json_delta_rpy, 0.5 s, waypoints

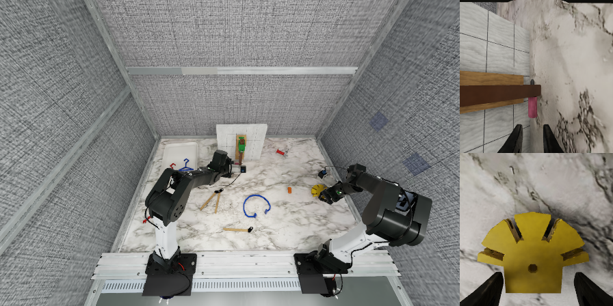R 293 -438 33, 23 13 -97, 51 -86 0, 75. L 455 46 71, 62 -49 -61, -70 0 -72, 23. Camera -57 67 796, 64 0 -77, 0 -100 0

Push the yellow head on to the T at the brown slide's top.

{"right": {"position": {"x": -1.0, "y": 5.6, "z": -7.7}, "rotation": {"roll": 0.4, "pitch": 0.4, "yaw": 0.0}, "grip": 0.82}, "left": {"position": {"x": 1.1, "y": -0.6, "z": 0.8}, "rotation": {"roll": 0.0, "pitch": -0.2, "yaw": 0.4}, "grip": 0.26}}
